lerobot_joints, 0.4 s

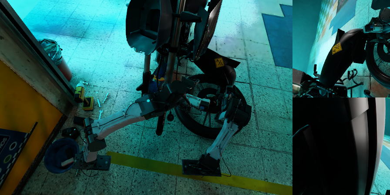R joints -29 143 59 87 -18 -15, 505 -534 342, 98 -20 5, -21 -94 27, 92. L joints -66 114 124 -30 -11 63, 269 -204 676, 56 -76 -33, -50 1 -87, 92. Camera -105 -13 1268, 49 3 -87, 5 -100 -1
{"right_j1.pos": -29.1, "right_j2.pos": 143.4, "right_j3.pos": 59.2, "right_j4.pos": 87.2, "right_j5.pos": -17.6, "right_j6.pos": -14.8, "right_grip.pos": 100, "left_j1.pos": -65.5, "left_j2.pos": 113.5, "left_j3.pos": 124.1, "left_j4.pos": -30.5, "left_j5.pos": -11.4, "left_j6.pos": 62.6, "left_grip.pos": 100}

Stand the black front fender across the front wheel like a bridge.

{"right_j1.pos": -29.0, "right_j2.pos": 147.6, "right_j3.pos": 63.7, "right_j4.pos": 87.4, "right_j5.pos": -19.0, "right_j6.pos": -13.4, "right_grip.pos": 100, "left_j1.pos": -65.5, "left_j2.pos": 113.5, "left_j3.pos": 124.1, "left_j4.pos": -30.5, "left_j5.pos": -11.4, "left_j6.pos": 62.6, "left_grip.pos": 100}
